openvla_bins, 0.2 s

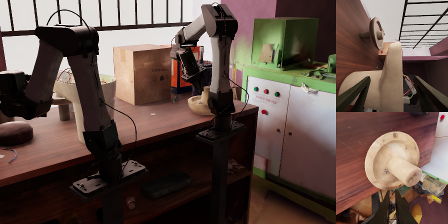R 144 -99 1485, 39 81 43, 85 -50 18, 12. L -416 -69 1127, 16 -30 94, 1 -95 -31, 91. Camera 488, 0 -95 -32

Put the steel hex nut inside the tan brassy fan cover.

127 124 129 131 128 129 32 128 128 128 128 128 128 255
